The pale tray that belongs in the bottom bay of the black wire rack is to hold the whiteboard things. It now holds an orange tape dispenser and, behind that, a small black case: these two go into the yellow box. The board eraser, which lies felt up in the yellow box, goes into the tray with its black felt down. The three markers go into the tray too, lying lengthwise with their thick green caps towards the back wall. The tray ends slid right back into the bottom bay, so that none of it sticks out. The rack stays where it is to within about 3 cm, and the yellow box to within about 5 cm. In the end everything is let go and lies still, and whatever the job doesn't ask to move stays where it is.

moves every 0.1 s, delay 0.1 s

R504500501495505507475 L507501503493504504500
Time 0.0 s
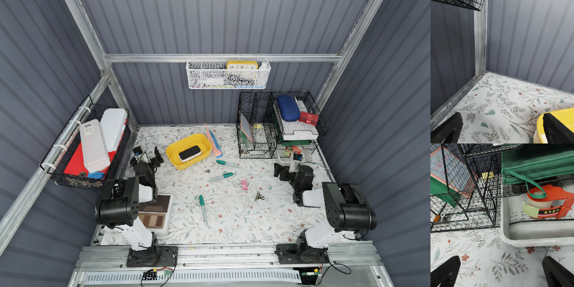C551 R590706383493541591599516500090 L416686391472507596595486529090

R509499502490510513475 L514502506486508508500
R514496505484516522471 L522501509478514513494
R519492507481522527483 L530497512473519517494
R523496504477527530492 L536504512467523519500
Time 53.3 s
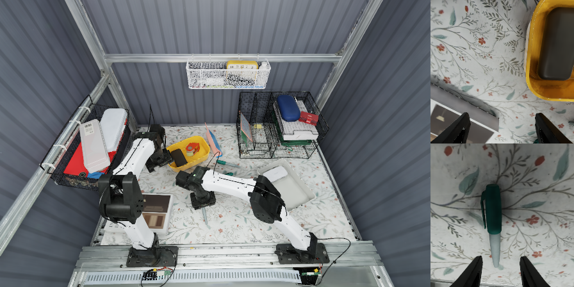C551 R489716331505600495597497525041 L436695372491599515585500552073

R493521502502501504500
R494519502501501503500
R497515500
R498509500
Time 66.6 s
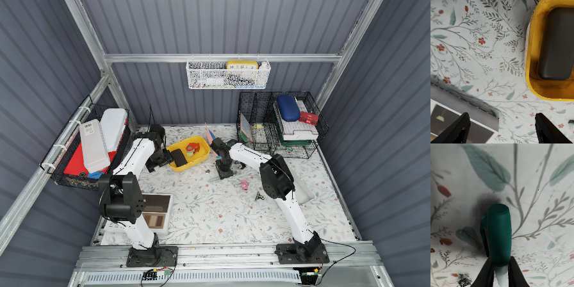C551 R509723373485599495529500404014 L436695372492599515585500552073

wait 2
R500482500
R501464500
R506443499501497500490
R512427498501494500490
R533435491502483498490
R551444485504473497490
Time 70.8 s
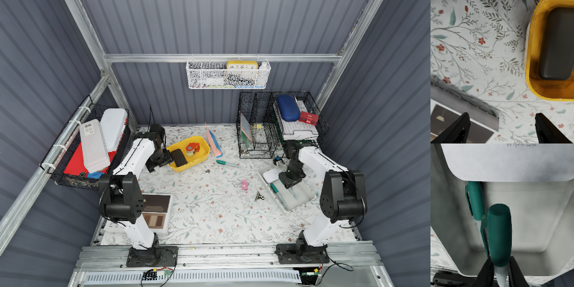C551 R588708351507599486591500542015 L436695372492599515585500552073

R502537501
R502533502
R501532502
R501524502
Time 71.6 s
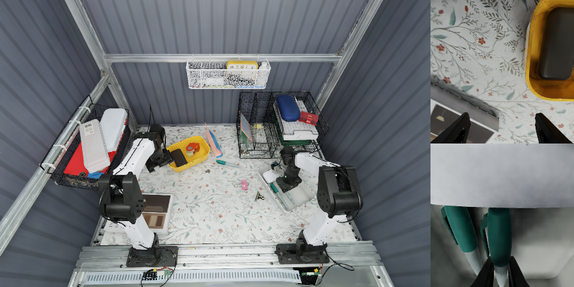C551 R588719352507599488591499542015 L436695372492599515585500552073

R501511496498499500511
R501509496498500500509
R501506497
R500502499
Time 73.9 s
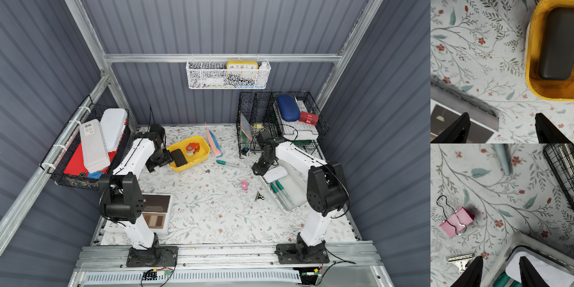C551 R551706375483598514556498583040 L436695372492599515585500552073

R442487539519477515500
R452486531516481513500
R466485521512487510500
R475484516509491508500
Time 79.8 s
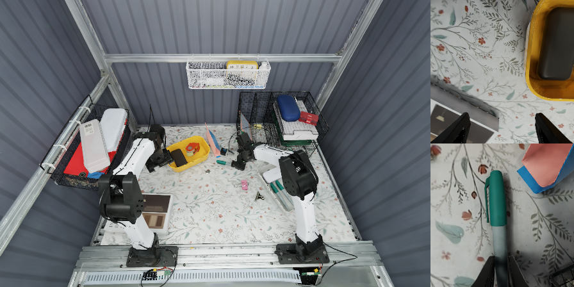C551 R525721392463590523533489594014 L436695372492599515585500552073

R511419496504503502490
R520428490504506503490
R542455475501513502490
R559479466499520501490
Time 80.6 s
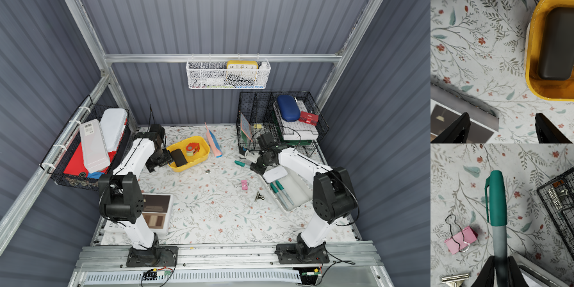C551 R550703374472592528554491584014 L436695372492599515585500552073

R568487476507528503490
R568490475507527502490
R568494473506527502490
R567494472505526501490
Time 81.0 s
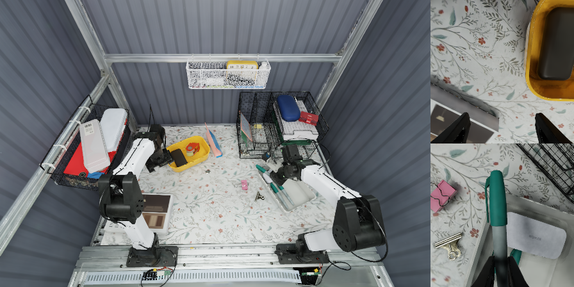C551 R573703362481591537576489564014 L436695372492599515585500552073

R560494476505523501490
R553496477504519501490
R538497482503513501490
R527497485502509501490
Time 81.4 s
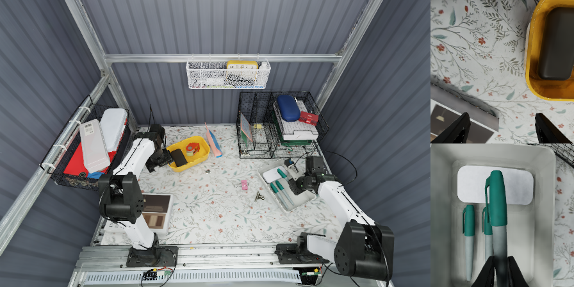C551 R594704353493590543590487541014 L436695372492599515585500552073

R511494493502503501490
R504493498503500502490
R499492501503499502490
R499492501503499502490
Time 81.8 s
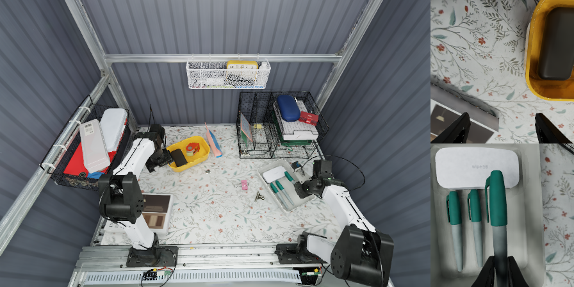C551 R599704350496590543592487536014 L436695372492599515585500552073

R499492501503499502490
R499492501503499502490
R499493502503499502490
R499495502
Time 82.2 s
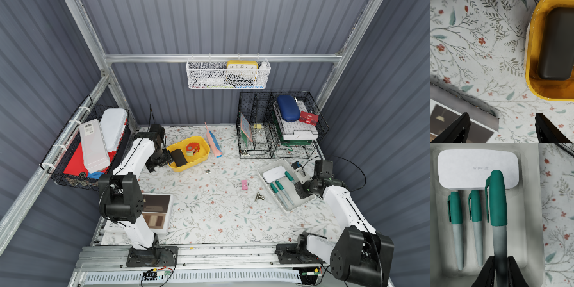C551 R599703350495590544592487536014 L436695372492599515585500552073

R499497502
R500497502
R500497502
R501498502
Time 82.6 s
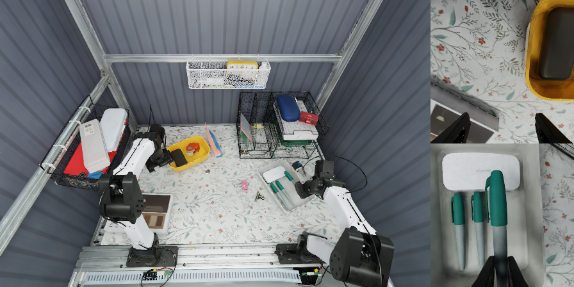C551 R598703350493589545592488537014 L436695372492599515585500552073

R501498502
R501498502
R501498502
R501498502
R501498502
R501498501
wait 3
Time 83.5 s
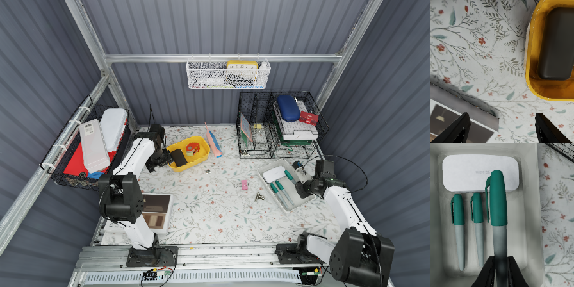C551 R598702350494589545592488537014 L436695372492599515585500552073

hold
R500512500
R500524500
R501534498
R501541495498499499490
R502537497
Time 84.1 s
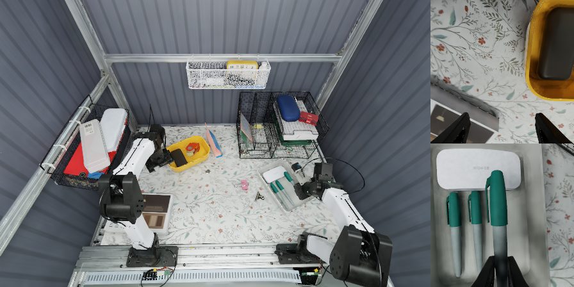C551 R598708350494589546592488537014 L436695372492599515585500552073

R502532500
R502528501
R501527501
R501520500
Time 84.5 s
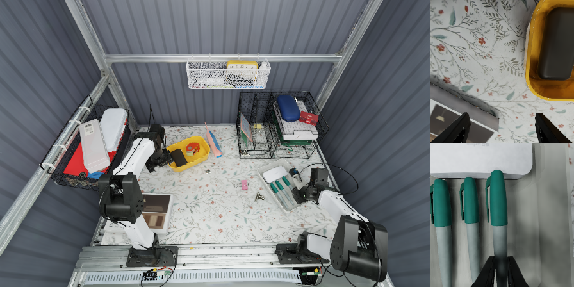C551 R599716350494589545592487537014 L436695372492599515585500552073

R501514499
R500509499
R499509496
R499510494498500501514
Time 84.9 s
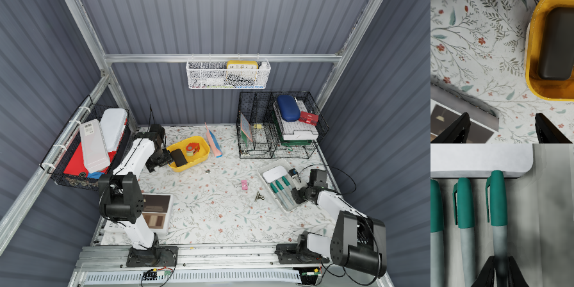C551 R599718351494588547592486537014 L436695372492599515585500552073

R499510494498500501511
R499509494498500501509
R498506496
R498503498
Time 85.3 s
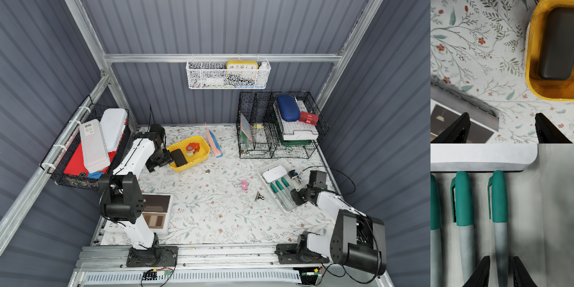C551 R599720350494589546592486537024 L436695372492599515585500552073

hold
hold
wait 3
R500483499
R500467498
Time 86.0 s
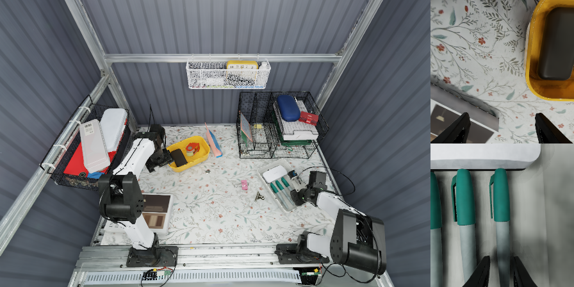C551 R599721349494589546592487537024 L436695372492599515585500552073

R501449497500503501500
R502439497500505501500
R501453488495513506519
R500471479490520511519
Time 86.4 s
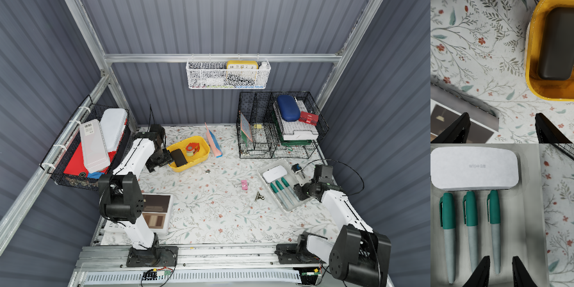C551 R599706351495587549592485535029 L436695372492599515585500552073

R501490474486530516515
R502497474486536518506
R503498477487540518500
R504497480488543517500
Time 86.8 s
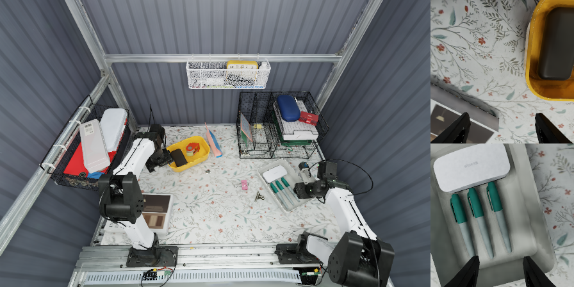C551 R599703345493591540599502512048 L436695372492599515585500552073

R505496482489544516500
R506495482489545515500
R506496482488546514500
R506496482488546513500
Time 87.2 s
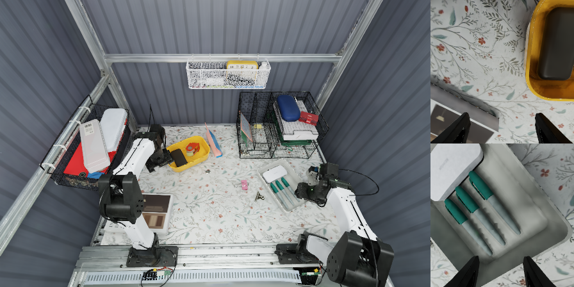C551 R599704340492594532594518471048 L436695372492599515585500552073

R507497482487546512500
R508497482487545511500
R507497483488541509500
R506497485489537507500
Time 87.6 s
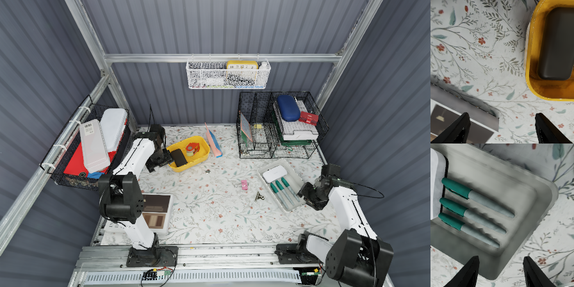C551 R600704335490596525571524433048 L436695372492599515585500552073

R506496487491530504500
R506496490492524503500
R506495493495516501500
R507494495496510499500
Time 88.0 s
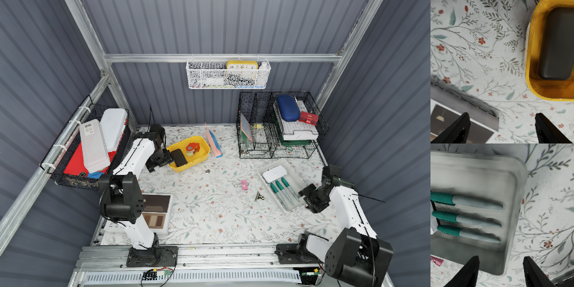C551 R600705332489597520548523416048 L436695372492599515585500552073

R506494497498506498500
R506494498498504497500
R506494498498503497500
R506494497498503497500
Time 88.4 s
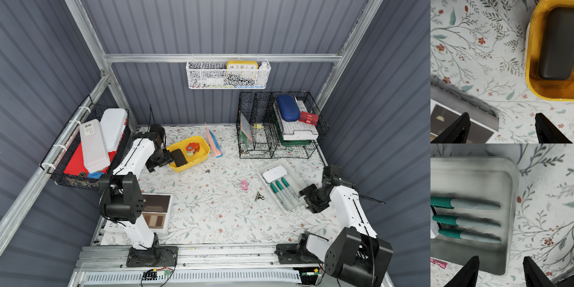C551 R600705332489597519544522413048 L436695372492599515585500552073

R505495498499502497500
R504498497
R503499498
R502499499
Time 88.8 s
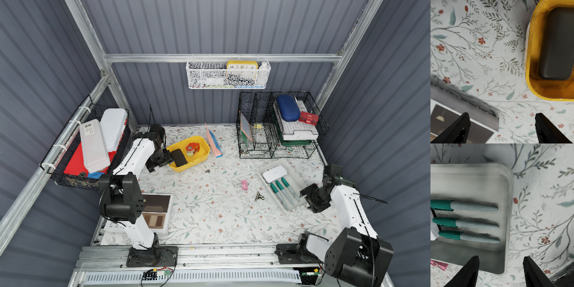C551 R601704332491598518543520412048 L436695372492599515585500552073

hold
hold
hold
hold
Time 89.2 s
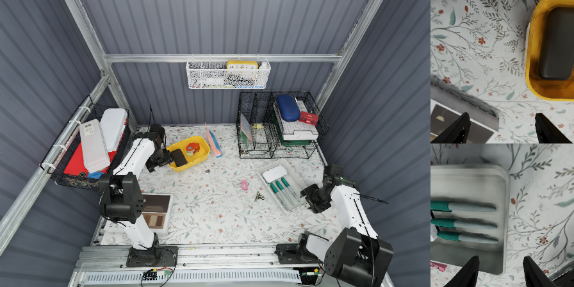C551 R601704331492598518543520412048 L436695372492599515585500552073

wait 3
R498509502
R497518502500502500500
R495526503
R495531502
